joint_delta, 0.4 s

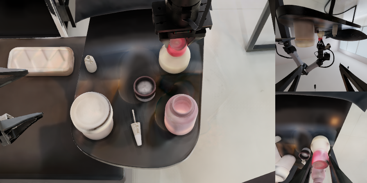R joints 10 114 74 -51 -1 23, 349 -165 702, 1 3 -100, -22 -97 -3, 38. L joints 14 131 68 -64 78 -53, 322 137 729, 11 -98 -17, 99 11 -1, 91. Camera -5 9 1328, 40 -9 -91, -32 -95 -5

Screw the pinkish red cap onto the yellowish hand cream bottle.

R497522497507514490495 L500499500500500500501
